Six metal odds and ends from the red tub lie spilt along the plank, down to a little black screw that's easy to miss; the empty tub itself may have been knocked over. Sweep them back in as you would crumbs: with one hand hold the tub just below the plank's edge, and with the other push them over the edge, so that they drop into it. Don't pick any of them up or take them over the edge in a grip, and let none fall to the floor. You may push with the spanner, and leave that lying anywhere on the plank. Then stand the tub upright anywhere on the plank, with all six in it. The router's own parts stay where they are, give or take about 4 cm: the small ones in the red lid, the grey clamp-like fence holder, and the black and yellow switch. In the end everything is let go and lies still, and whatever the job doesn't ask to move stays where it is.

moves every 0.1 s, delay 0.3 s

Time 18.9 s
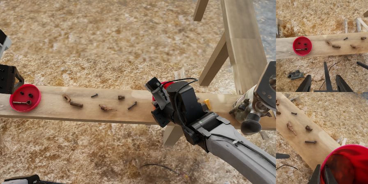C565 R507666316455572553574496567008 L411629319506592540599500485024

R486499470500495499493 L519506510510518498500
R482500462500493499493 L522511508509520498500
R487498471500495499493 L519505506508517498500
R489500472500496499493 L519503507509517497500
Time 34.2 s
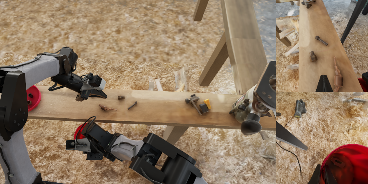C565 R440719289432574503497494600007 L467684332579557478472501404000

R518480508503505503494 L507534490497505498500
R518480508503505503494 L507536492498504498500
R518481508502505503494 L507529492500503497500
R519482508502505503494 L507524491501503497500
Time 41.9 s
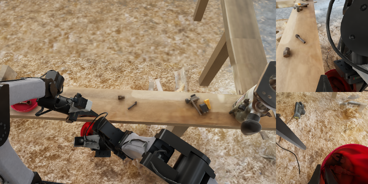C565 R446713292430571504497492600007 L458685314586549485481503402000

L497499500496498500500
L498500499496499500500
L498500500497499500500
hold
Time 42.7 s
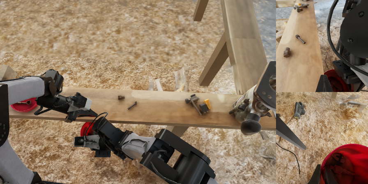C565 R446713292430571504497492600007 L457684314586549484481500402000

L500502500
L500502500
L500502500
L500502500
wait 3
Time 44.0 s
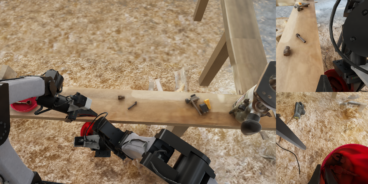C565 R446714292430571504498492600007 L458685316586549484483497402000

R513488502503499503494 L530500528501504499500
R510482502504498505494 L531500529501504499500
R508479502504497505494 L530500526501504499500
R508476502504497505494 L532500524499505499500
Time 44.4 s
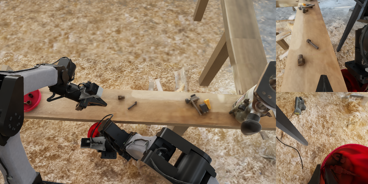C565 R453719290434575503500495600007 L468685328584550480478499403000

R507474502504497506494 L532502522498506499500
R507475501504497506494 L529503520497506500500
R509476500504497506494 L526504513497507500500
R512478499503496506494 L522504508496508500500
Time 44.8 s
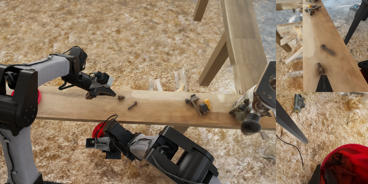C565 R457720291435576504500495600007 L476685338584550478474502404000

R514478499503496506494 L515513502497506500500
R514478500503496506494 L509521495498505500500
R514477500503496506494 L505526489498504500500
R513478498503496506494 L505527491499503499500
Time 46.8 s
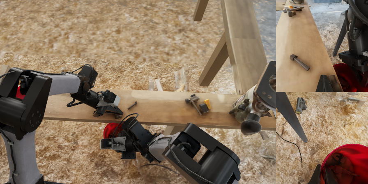C565 R469713290430571504497491600007 L480693315584544469467496406000

L501485497505501505500
L502475503505501504500
L511474516504498502500
L521477528504495501500
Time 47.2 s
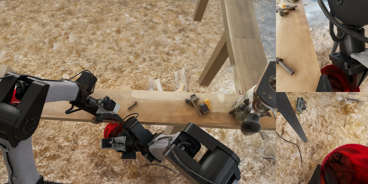C565 R470713290430571504497491600007 L480693311583547469467496406000

L524483531504494500500
R504501500500499499494 L528488534504491500500
R508501499 L531492539505489500500
R511501499500498499494 L530495539505488499500
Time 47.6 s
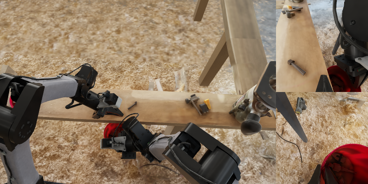C565 R470713290430571504497491600007 L483687318583549473472495404000

R515501497499497499494 L532499542505485499500
R517499497499496500494 L533502544506481499500
R518497496499496500494 L529502539506482499500
R518495495499495500494 L524501531507484498500
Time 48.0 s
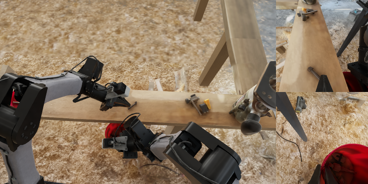C565 R472714290431572504497491600007 L489687326585550481482493402000

R517494495500495500494 L516507521507490498500
R516494494500494500494 L510516513507494498500
R518496492499494500494 L507524506506497499500
R519498491498494499494 L506525502506498499500
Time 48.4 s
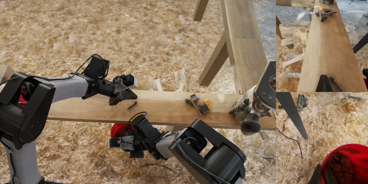C565 R478714291430572503495491599007 L495688335586551495498494400000

R520498490497494499494 L506516499506499498500
R520498490497494499494 L506512496506499499500
R520497490497494499494 L505512488504499500500
R520498489497494499494 L506512481503500501500
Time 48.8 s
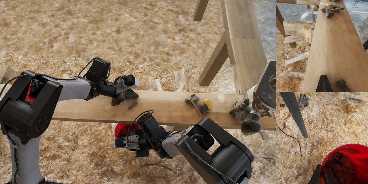C565 R483714291430572501491490599007 L496693337587549498500495400000

R514498489497495499494 L506512469
R508499488497496500494 L507512459501500503500
R504499488496497500494 L507511451500499504500
R503498489496497500494 L506511452499499504500
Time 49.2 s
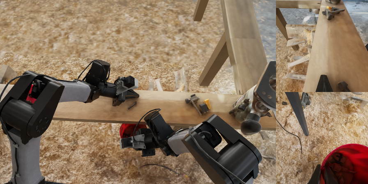C565 R488713291430572500488489599007 L497693336589546500500500400000

R502498491497498500494 L505511454499498504500
R502498491497498499494 L503511456499497504500
R502498492497499499494 L502511459499497504500
R502499493497499499494 L501511463499497505500
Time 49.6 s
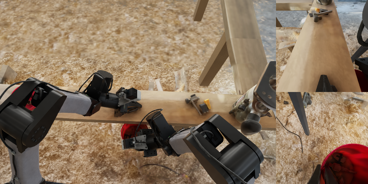C565 R489713290430571498487489598007 L499693323589546498498500400000

R502501495 L499503474499497505500
R501502496 L497497482499496505500
R501502498 L496497488499497504500
L497493493500497503500
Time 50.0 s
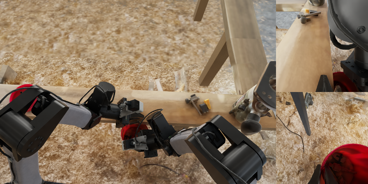C565 R489713289430572496486491599007 L501693313589546498498500400000

L498490497502498502500
L498487499502498501500
L499485501504499500500
L501482504505499499500
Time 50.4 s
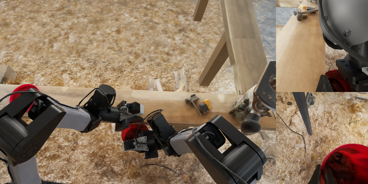C565 R490713288431572495485493599007 L500693311587550497499496400000

L502479506506499498500
L504476508507499498500
L505476509508499497500
L507475510509500496500
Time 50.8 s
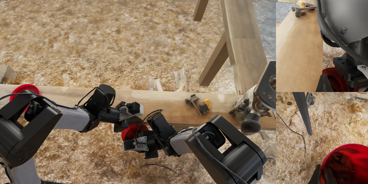C565 R490713288431572495485493599007 L498693310585552495500492400000

L507477511510500495500
L507478511510500495500
L507478511511500495500
L507478511511500495500
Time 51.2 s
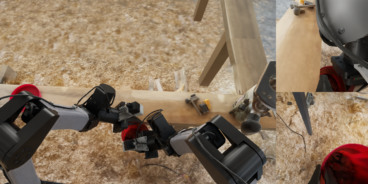C565 R490713288431572495485492599007 L498693309584554494500489401000

L507479510510500495500
L506485509509500496500
L505491506506500497500
L503496504504500498500
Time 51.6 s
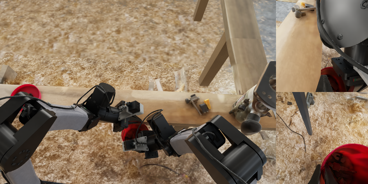C565 R490713288431572495485492599007 L499689310585552496500493400000

L502498502
hold
hold
hold
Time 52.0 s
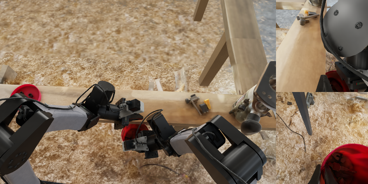C565 R489713288431572495485492599007 L500687312587550499500498400000

L499502499
L499502498
L499502498
L499502498
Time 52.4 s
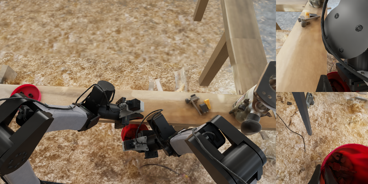C565 R489713288431572496485492599007 L500687313587550500500499400000

L499502499
L499502499
L499502498
L499502498
L499502499
L499502499
L499502499
L499502498
R499498487 L488500501499499502500
R498496474 L478498504
R500485467 L466496505499499504500
R500471466 L459494504498499504500
R498457476502503501494 L457495498496501505500
R499465489502504501494 L470500490495503504500
R504469492500505498494 L468501489494503504500
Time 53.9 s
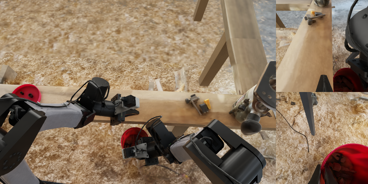C565 R489709278430571492482493598007 L491684319585551506506503400000

R510473490497505495494 L465498490494503504500
R512471488496504493494 L462494494494502504500
R510466490497503494494 L459488497495501504500
R510467493496503494494 L462485497495502504500
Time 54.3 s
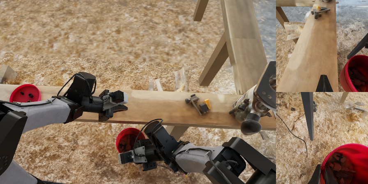C565 R486698277427569496483488598007 L482683320583555507507502400000

R509470496496503494494 L465483498496503503500
R507466500497503495494 L465480497495503504538
R507462503498503496494 L465479495494502504538
R507463504498503496494 L467478494494502504524
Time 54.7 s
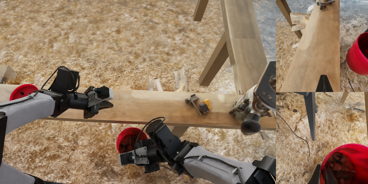C565 R488687275428569495483490598007 L468680324579560510511503401000

R508461509498503496494 L471478492494501504500
R510461514498503496494 L475479491494501504500
R511466514498503496494 L481482490494501504500
R511471521498501497494 L486486490494501504500
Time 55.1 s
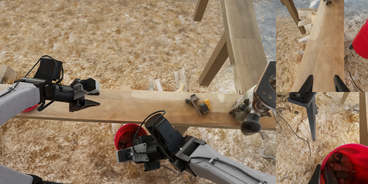C565 R487676276429570494483491598007 L457675328576564511512504401037

R511477526497500497494 L491489489494500503500
R511480534497500498494 L492491490494500502500
R509491524496499497494 L494491491495500502500
R509501521495498496494 L495492494496500501500
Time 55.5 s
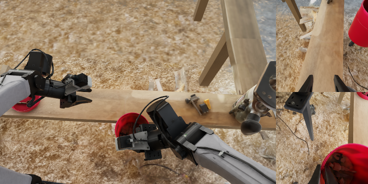C565 R488666285429571497486491599007 L453671328574567510512503401037

R509506521494497496494 L497493493497500500500
R508505531494498497494 L498494493497500500500
R508503525496499498494 L498494494497500500500
R508507522496499499494 L498494494496500500500
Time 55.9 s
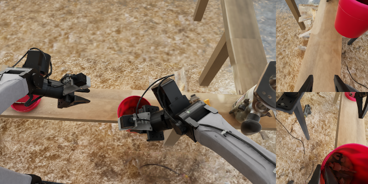C565 R490663296430571497486491599007 L452670327573568510512502401037

R506511516495498499494 L498495494497500500500
R504515517494498499494 L499496496
R505515515495498499494 L500498496
R506511511495499499494 L501500498
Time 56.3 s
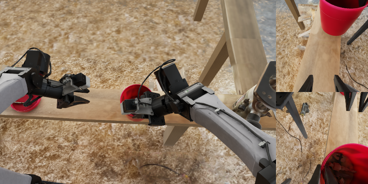C565 R491665307430572498487491599007 L451669326572568509512501401037

R504506506496499499494
R502506501496499499494
R502507498495499499494
R503510497495499499494
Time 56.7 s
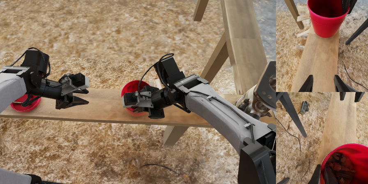C565 R492669314431572497486491599007 L451669325572569508512499401037

R503511498495499499494
R503510498495500500494
R503510499496500500494
R502507499496500500494
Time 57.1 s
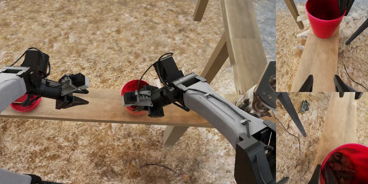C565 R492672314432573496485492599007 L451669325572569508512499401037

R502505499497500501494
R502504498497500501494
R501502498
R502503497497500500494
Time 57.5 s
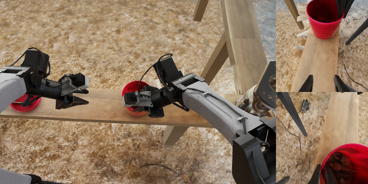C565 R492674314432573495485493599007 L451669325572569508512499401037

R502503497497500500494
R502503497497500500494
R502503497497500500494
R502503497
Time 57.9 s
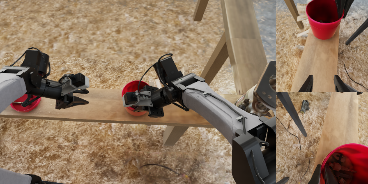C565 R492673315431573495485493599007 L451669325572569508512499401037

R501503497
R501503496
R501503496
R501503497
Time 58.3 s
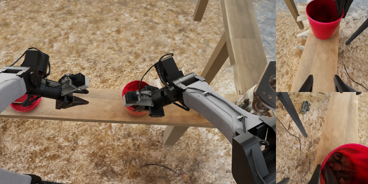C565 R493673315431572494485494599007 L451669325572569508512499401037

R501503497
R501503497
R501503497
R501502498
R500502498
R500502498
R500502498
R500502498
R500502498
R501502499
R501502499
R501502499
R500502499
R501502499499500499524
R501502499499500499524
R501502500499500499518
R501498502
R501498502
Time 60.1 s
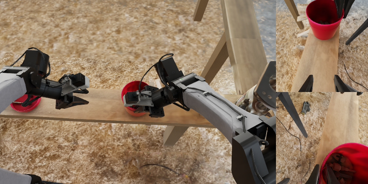C565 R493674314431572492485496599030 L451669325572569508512499401037

R501498502
R501490502
R502483502
R505471503
R508461504
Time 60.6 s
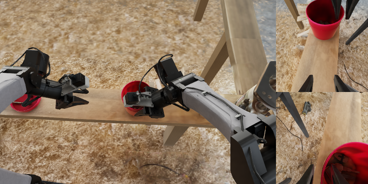C565 R493674314431572492485497599030 L451669325572569508512499401037

R514455504503501500500
R520450503504501500500
R521454501504500501500
R520457499505500501500
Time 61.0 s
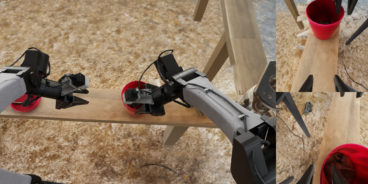C565 R494667315432573490485499599030 L451669325572569508512499401037

R513469497504499501500
R507477496504499501500
R503481497504499502500
R502481499505499502500
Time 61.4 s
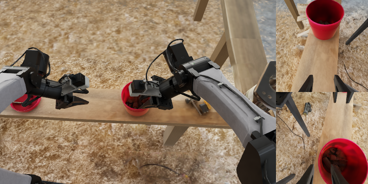C565 R499660316432573491486499599030 L451669325572569508512499401037

R501481500506499503500
R501481501506500503500
R501482502505500503500
R501487502504500502500
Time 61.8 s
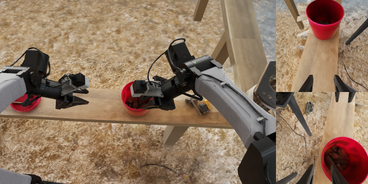C565 R500660315433573490485500599030 L451669325572569508512499401037

R500495502
hold
hold
hold
